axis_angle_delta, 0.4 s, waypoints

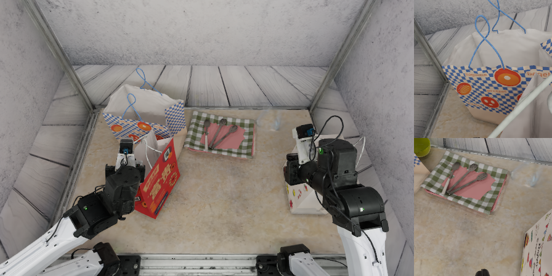R 232 -259 380, 76 19 -62, 22 -97 -2, 0. L 268 215 341, 96 18 -22, 12 -96 -26, 5. Camera -102 -17 959, 57 -1 -82, 0 -100 1

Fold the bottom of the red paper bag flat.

right position: 0.0 -0.4 -1.7; rotation: -0.43 0.90 -0.12 4.2
left position: 1.3 -4.1 2.4; rotation: -0.62 -0.07 -0.78 12.5; gripper: 0.0
